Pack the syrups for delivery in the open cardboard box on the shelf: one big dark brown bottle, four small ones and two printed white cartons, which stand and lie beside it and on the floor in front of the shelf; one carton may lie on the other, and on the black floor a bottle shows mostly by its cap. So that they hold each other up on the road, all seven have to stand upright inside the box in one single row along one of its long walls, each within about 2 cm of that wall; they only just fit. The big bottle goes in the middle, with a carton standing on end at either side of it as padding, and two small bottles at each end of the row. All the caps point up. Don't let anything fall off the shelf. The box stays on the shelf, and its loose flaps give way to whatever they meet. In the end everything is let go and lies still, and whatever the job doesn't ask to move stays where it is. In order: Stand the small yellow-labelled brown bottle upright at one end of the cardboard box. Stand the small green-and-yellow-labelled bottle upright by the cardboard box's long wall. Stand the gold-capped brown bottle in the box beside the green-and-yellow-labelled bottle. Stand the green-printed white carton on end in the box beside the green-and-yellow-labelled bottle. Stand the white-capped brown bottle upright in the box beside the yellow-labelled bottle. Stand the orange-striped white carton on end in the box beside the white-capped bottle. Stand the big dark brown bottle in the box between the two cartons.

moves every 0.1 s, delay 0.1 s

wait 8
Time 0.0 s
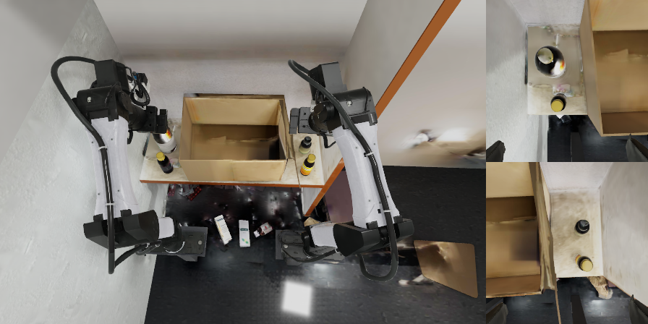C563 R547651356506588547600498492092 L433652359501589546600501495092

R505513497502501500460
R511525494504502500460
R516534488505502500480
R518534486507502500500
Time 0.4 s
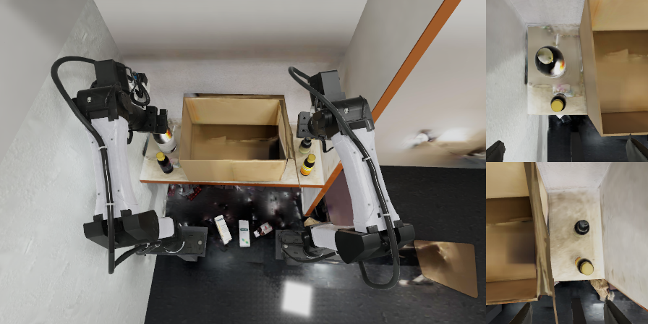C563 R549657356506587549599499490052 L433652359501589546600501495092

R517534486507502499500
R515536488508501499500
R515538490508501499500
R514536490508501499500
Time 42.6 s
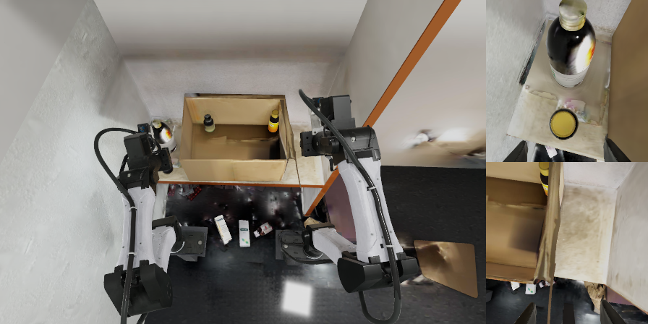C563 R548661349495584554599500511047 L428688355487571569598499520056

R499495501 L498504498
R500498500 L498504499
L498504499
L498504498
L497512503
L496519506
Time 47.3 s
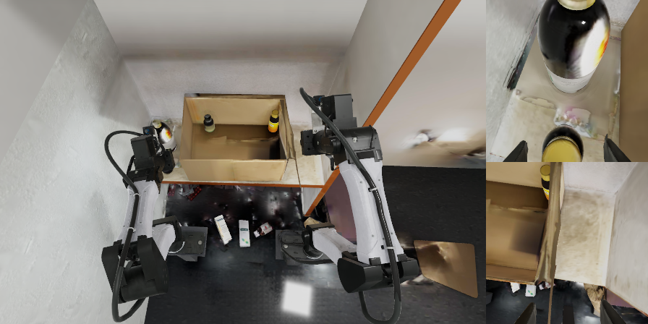C563 R548659349494583555599499511047 L427700361487572569598499520045

L498503499499499501466
L498503499499499501476
L498503498499499501476
L497503498499499501476
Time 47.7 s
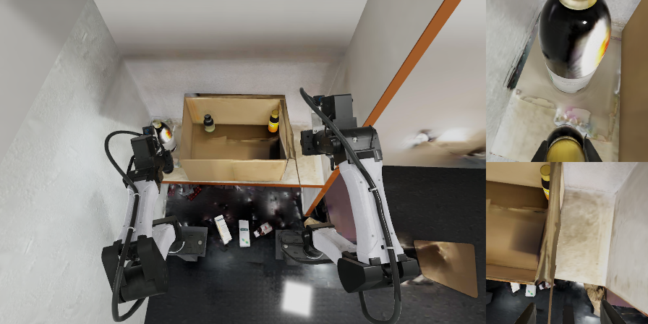C563 R548659349494583555599499511047 L427700361487572568598499520024

L497503499
L498503499
L498503499
L498503499
L498503499
L498503499
L498503498
L498503498
L498503498
L499503498
L499503498
L498503498
L498503498
L499488496
L500474494
L500455497501497501490
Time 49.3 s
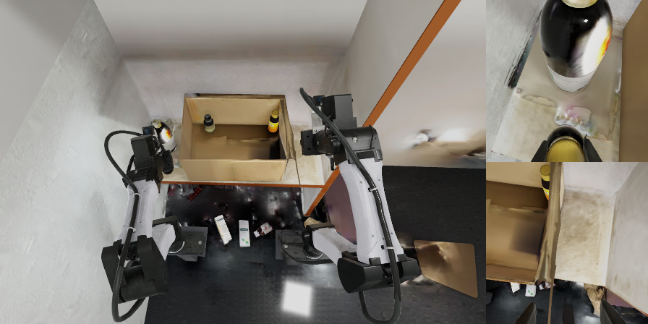C563 R548659349494583555599499511047 L427700359487574566598499521024

L499438506506496503490
L499418517512493505490
L502410520514491506490
L505410522515489504490
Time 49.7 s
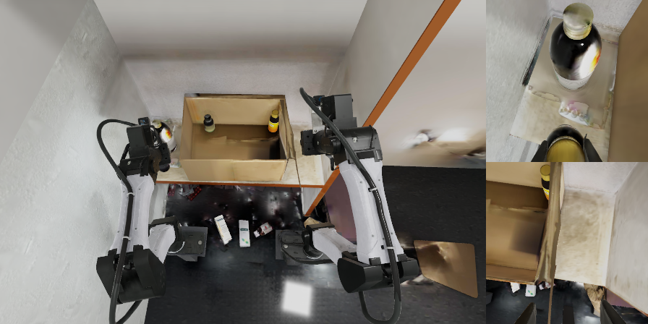C563 R548659349494583555599499511047 L428685359483574565597502524024

L506413522516487503490
L511416525517486499490
L516419527518485495490
L532437530516485488490
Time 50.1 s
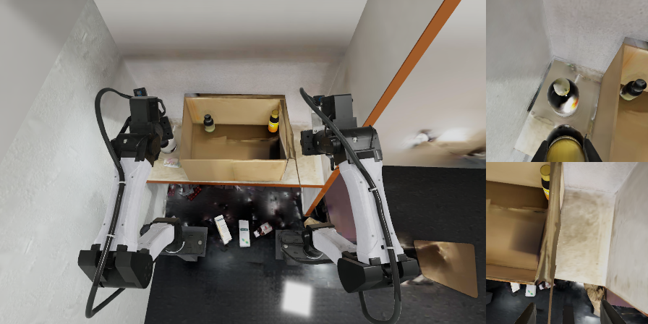C563 R548659349494583555599499511047 L433660368476566572595500531024

L545454532514485481490
L550486531507483480490
L548507530503481480490
L535531526498478487490
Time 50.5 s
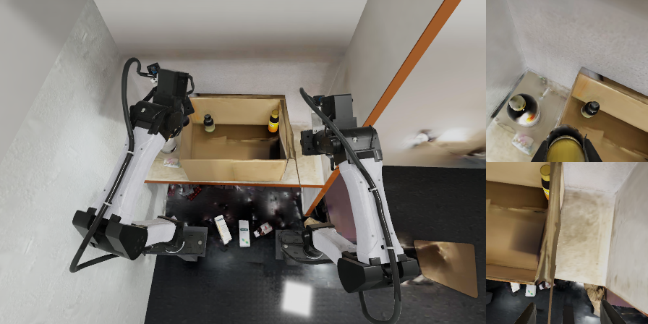C563 R548659349494583555599499511047 L450652378478565572591486540024

L525542524495476494490
L512550522494475502490
L505551523495475507490
L495543523498477510490
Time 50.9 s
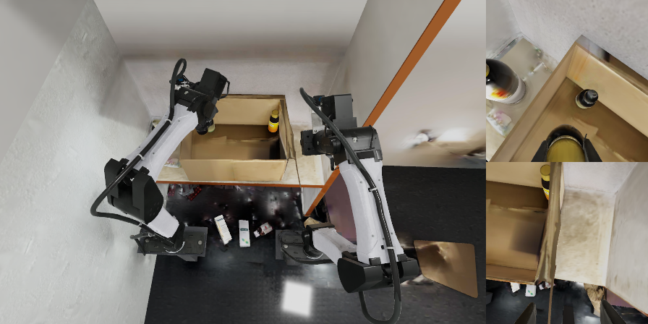C563 R548659349494583555599499511047 L460673385466576556580492559024

L490535525501479511490
L488517524505486508490
L488505524507492505490
L491492518508496503490
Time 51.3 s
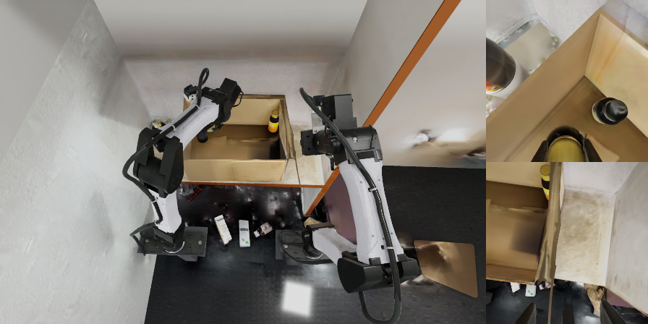C563 R548659349494583555599499511047 L460690391450575543569505572024

L491488511506497503490
L494488507504498503490
L495489507504498502490
L496489507504498502490
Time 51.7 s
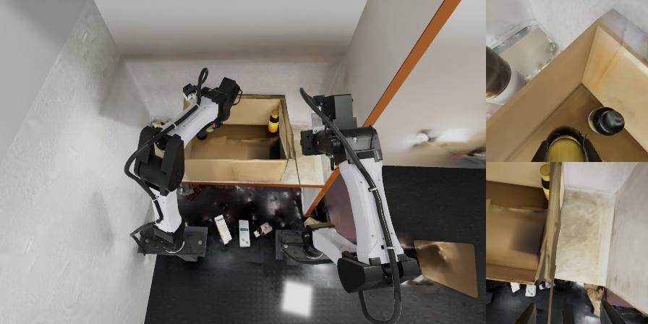C563 R548659349494583555599499511047 L459690393449574544568503573024

L496489507504498502490
L496489507504498502490
L496488507504498502490
L496488507504498502490
L496490505504499502490
L496493504503499501490
L496493503
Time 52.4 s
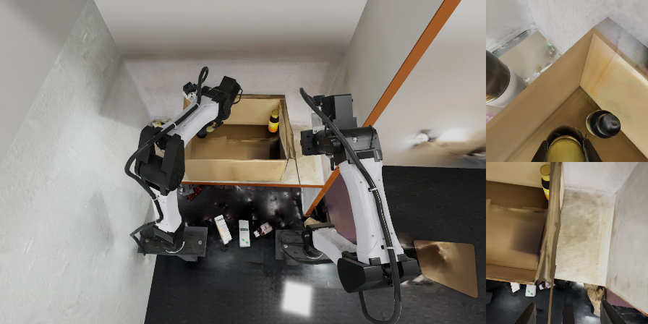C563 R548659349494583555599499511047 L459689394448573545568502574024

L496494502
L496494502
L496494502
L496494502
L496494502
L497494502
L496494502
L497494502
L497494502
L498494501
L498494501
L498494502
L498494502
L498494501
L494498510
L491501518
L488507524
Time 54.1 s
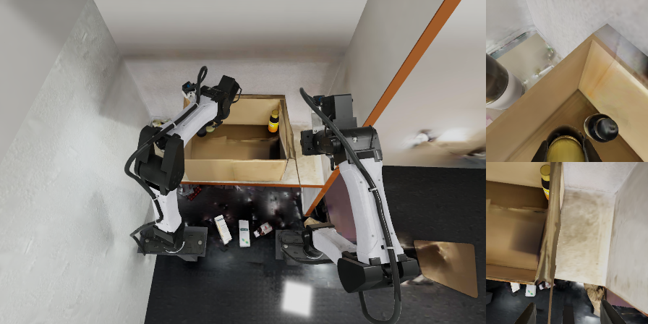C563 R548659349494583555599499511047 L458689396448572546567500575024

L489510525
L493507518
L496507514499502500490
L498506513
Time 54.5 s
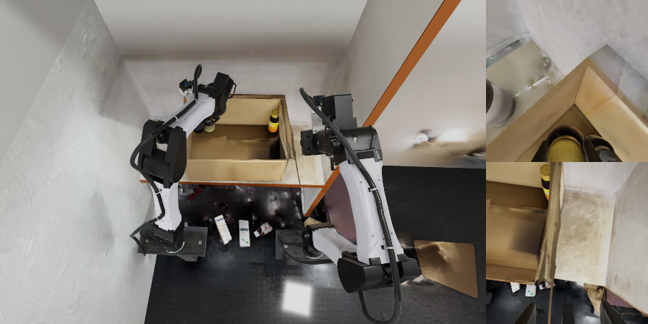C563 R548659349494583555599499511047 L454693402447571545565501576024

L498508513
L499508510
L500507508
L501507506
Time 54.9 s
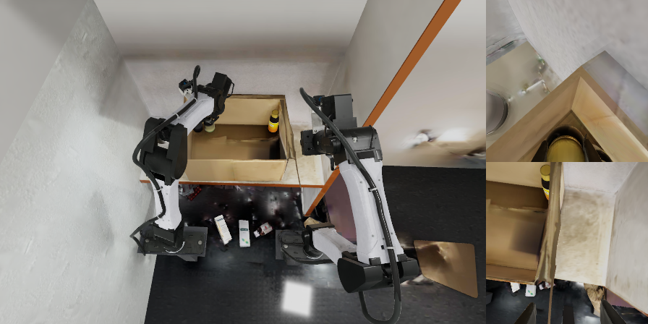C563 R548659349494583555599499511047 L453696405447571546565500576024

L501508504
L500510503
L499513501
L499512499497502500490
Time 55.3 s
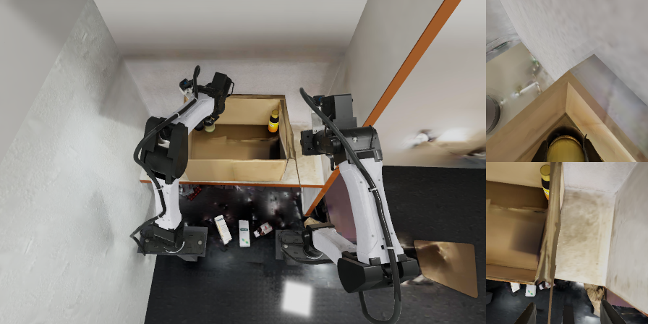C563 R548659349494583555599499511047 L453697407448571548565498576024

L499512497496502501490
L499510496496502501490
L499510496496502501490
L499509496496502501490
L499509496497501501490
L500509497497501500490
L499509497497501500490
L500509497497501500490
L500509497497501500490
L499508497497501500490
L499508497497501500490
L499509497497501500490
L500508497497501500490
L500508497497501500490
L500508497497501500490
L500508497497501500490
L500509497497501500490
L499508497497501501490
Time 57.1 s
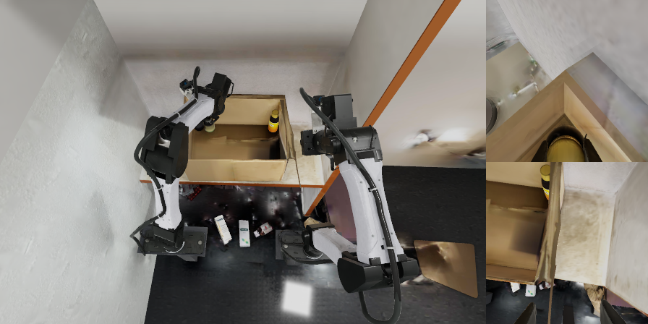C563 R548659349494583555599499511047 L453698408448571548566498575024

L499506497
L499505497
L499506497
L499505497
L499505497
L499506497
L499506497
L499505497
L499505497
L499505497
L499505497
L499505497
L499505497
L499501497
L499496497
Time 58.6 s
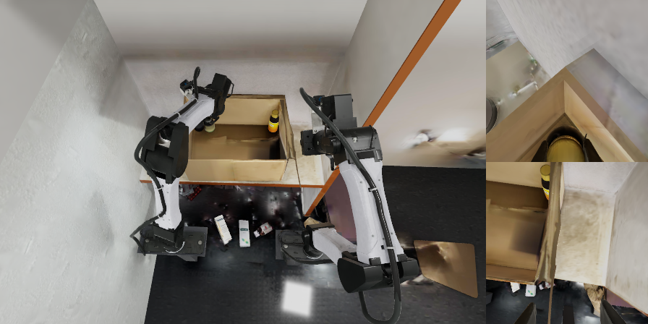C563 R548659349494583555599499511047 L453699408448571548566498575024

L499496498498501500514
L500496499499501500509
L500496499499501500507
L501495501
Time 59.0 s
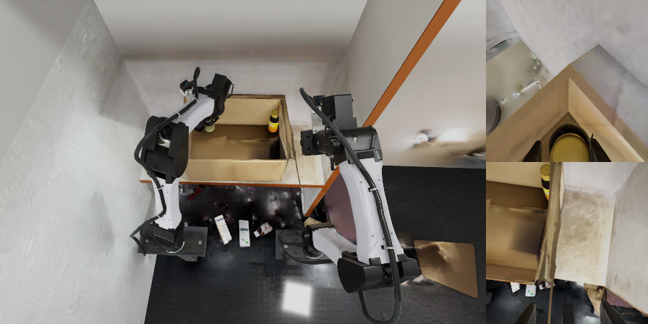C563 R548659349494583555599499511047 L453699407448571546567501575033

L501495501
L501495501
L501495501
L501490501
L501486501
L508476496
L516467491
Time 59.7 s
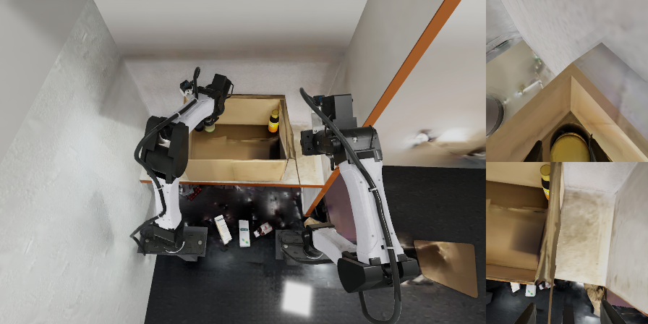C563 R548659349494583555599499511047 L452699406447572545567503574033

L523459488505500497500
L530452488508500496500
L534444479507509494500
L533442469504517491500
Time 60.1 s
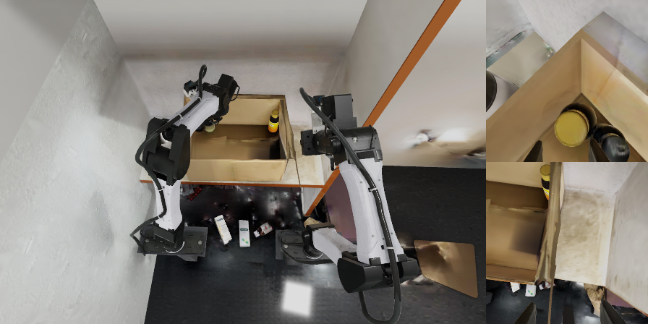C563 R548659349494583555599499511047 L457694399446574540569511572033

L531445452499524491500
L531455440493530492500
L532467434491534493500
L533474431490536493500
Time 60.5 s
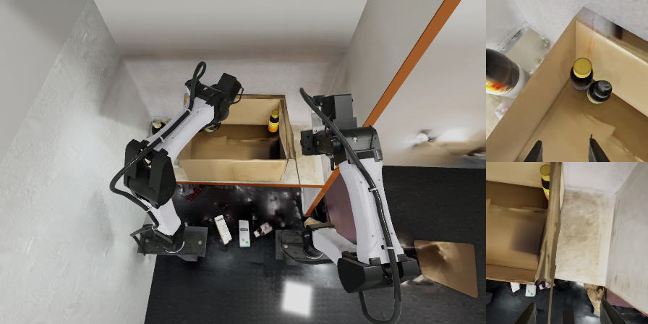C563 R548659349494583555599499511047 L464678383461578549584507554033

L532480430491538493500
L532483430493538493500
L531489431493539493534
L529494432493538493534
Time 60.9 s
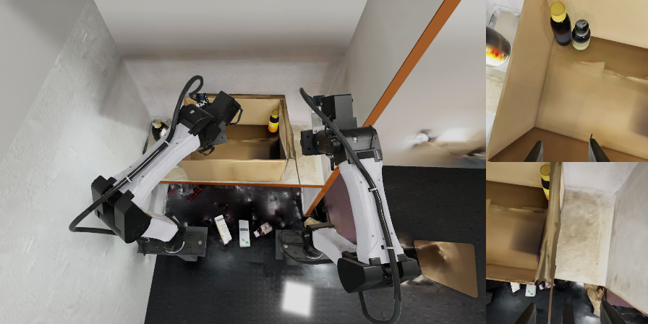C563 R548659349494583555599499511047 L471672360484584551598507519042

L528503436493538493516
L528511439492538493500
L527525444490538495500
L528535448489537496500
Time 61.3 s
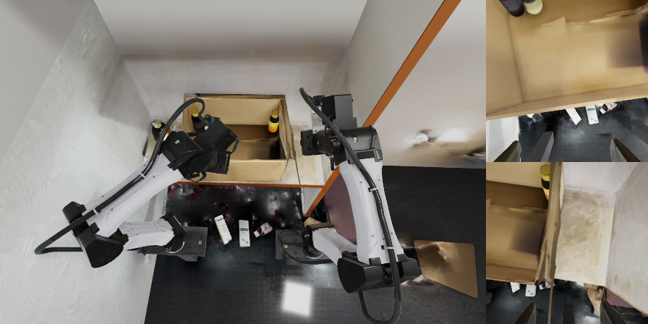C563 R548659349494583555599499511047 L477674340507588546598503480067

L529548453487536497500
L528555456486534497500
L526561460485530498500
L524563462484527498500
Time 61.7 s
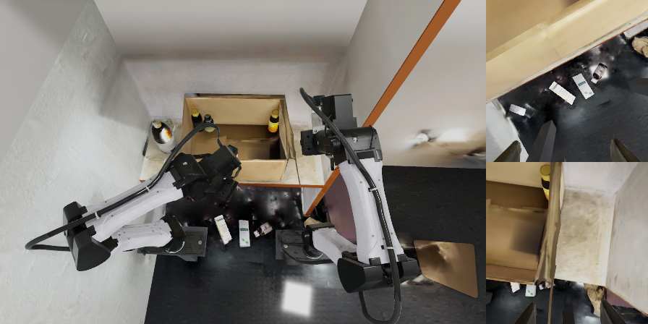C563 R548659349494583555599499511047 L483689329519593532587499451067

L521565466483521499500
L517567468481517501500
L513568470480512501500
L510568472480508501500
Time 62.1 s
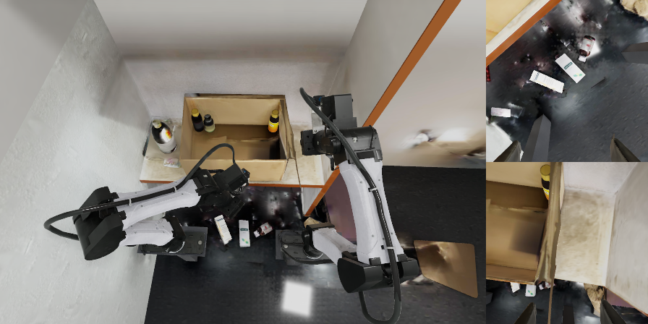C563 R548659349494583555599499511047 L488716320521597512574492433067

L507568474480503501500
L504568475481499500500
L502568479482492499500
L500568481482485499500
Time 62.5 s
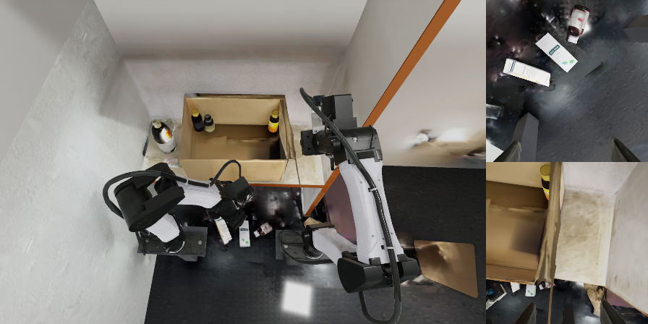C563 R548659349494583555599499511047 L490741315519598495572483433067

L502566486483475501500
L505563490483469503500
L511561491487464507500
L523559495491462510500
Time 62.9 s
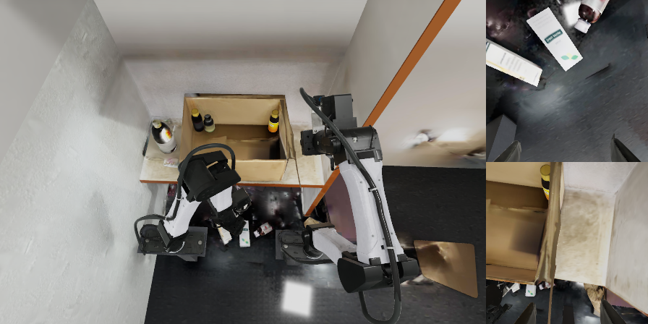C563 R548659349494583555599499511047 L488766311516598486585479452067

L530559495499462512500
L530560492505463514500
L523557492509465514500
L518554495512466512500
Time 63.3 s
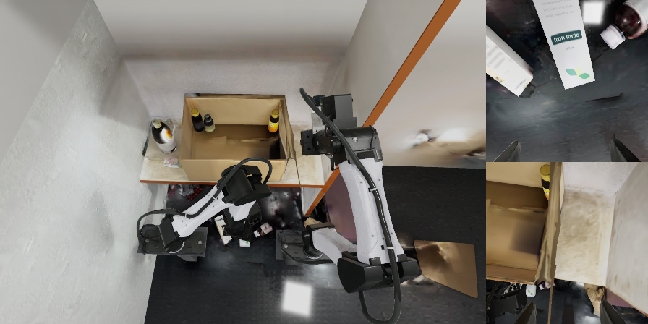C563 R548659349494583555599499511047 L495787307505599488598493480067

L513542501510474507500
L509532503507482502500
L507517504504489500500
L507508502503493499500
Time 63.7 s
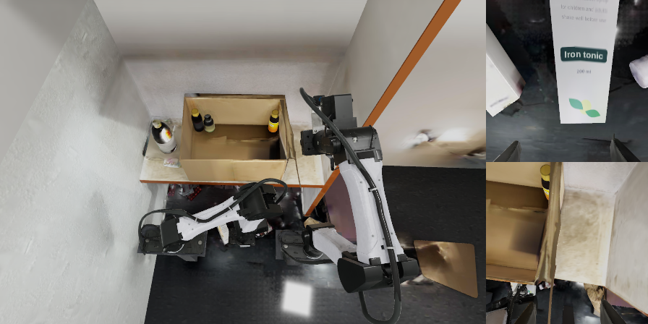C563 R548659349494583555599499511047 L496801306497600497600503501067

L510502502502496498500
L510501501501497498500
L510501500501498498500
L510501500501498498500
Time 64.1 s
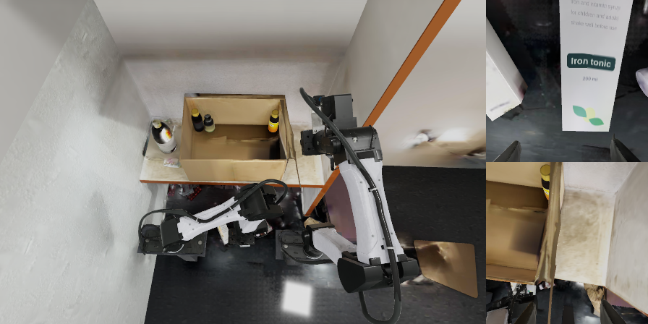C563 R548659349494583555599499511047 L496802306496600498600504504067

L510501500
L510501500
L510501499
L511501499
L508501499
L506501499
L505501499
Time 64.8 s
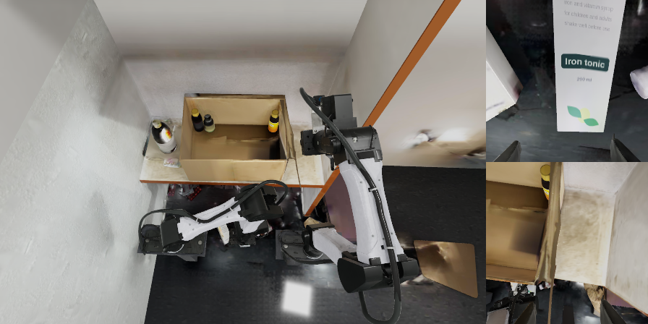C563 R548659349494583555599499511047 L497802306497600499600503505067

L506501499
L505501499
L506501500
L506501499
L506501499
L505501499
L505501499
L505501499
L505501499
L508510500
L509518500
L506516500
L502515499
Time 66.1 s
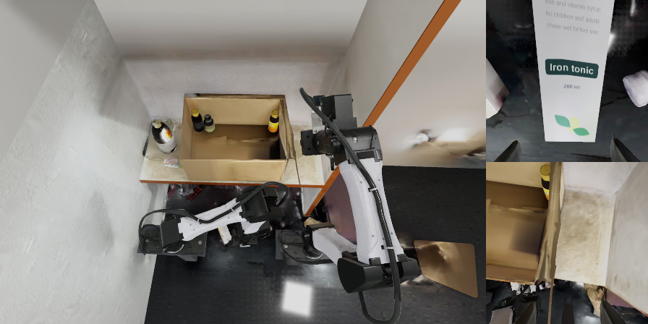C563 R548659349494583555599499511047 L500805306498600499600502505067

L503514500
L503515499
L502513499
L501508499
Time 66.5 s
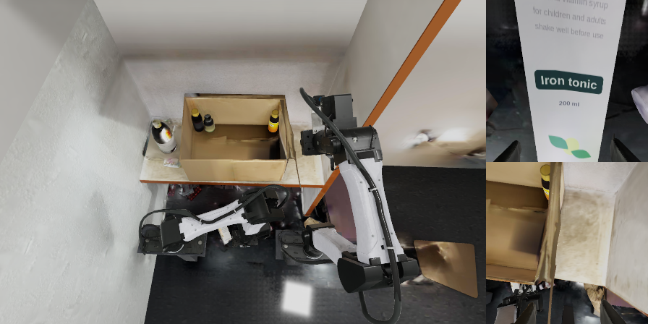C563 R548659349494583555599499511047 L500810306498600499600502506067

L501507500
L502507500
L502509500
L502509500
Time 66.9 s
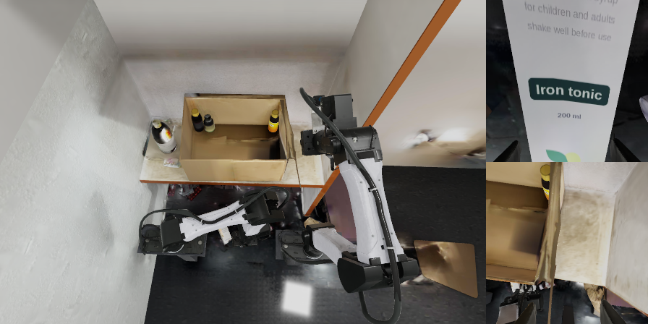C563 R548659349494583555599499511047 L500813306498600499600502506067

L502508500
L502505500
L502502500
hold
